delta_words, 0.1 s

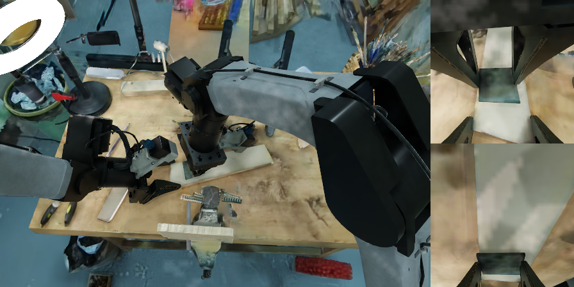R -33 547 259, -21 97 -11, 35 -3 -93, 41. L -81 556 240, 81 55 21, 26 -2 -96, 58. Camera 570, 2 87 50, 100 -2 0

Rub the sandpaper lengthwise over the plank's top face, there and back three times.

R right 48 down 6 away 4 tipnear 1 tipright 3 close 12 L right 0 tipaway 0 close 13
